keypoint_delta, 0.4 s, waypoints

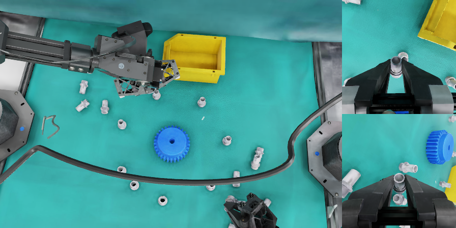R 149 741 42, -59 64 49, -30 -74 61, 14. L -52 704 357, -4 93 36, 94 -8 32, 13. Camera 801, 1 93 36, 100 -1 0

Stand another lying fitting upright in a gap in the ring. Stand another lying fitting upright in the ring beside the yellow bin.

R456506497490463537527494527 L563541450481429591504424608
